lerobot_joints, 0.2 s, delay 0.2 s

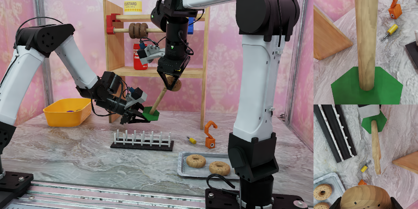R joints 40 88 86 -65 11 -39, 290 -107 224, 42 9 -90, 89 -26 38, 55. L joints -22 124 69 18 50 65, 412 -5 65, 18 -90 -40, -86 6 -51, 20. Camera -508 -185 358, 96 15 -25, 16 -99 0
{"right_j1.pos": 40.0, "right_j2.pos": 87.9, "right_j3.pos": 86.0, "right_j4.pos": -64.9, "right_j5.pos": 11.1, "right_j6.pos": -38.7, "right_grip.pos": 58, "left_j1.pos": -22.4, "left_j2.pos": 123.9, "left_j3.pos": 68.5, "left_j4.pos": 17.9, "left_j5.pos": 49.6, "left_j6.pos": 64.7, "left_grip.pos": 21}

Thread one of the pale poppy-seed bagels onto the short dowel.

{"right_j1.pos": 40.2, "right_j2.pos": 87.5, "right_j3.pos": 87.6, "right_j4.pos": -62.7, "right_j5.pos": 10.3, "right_j6.pos": -36.8, "right_grip.pos": 45, "left_j1.pos": -22.4, "left_j2.pos": 123.9, "left_j3.pos": 68.5, "left_j4.pos": 17.9, "left_j5.pos": 49.6, "left_j6.pos": 64.7, "left_grip.pos": 8}
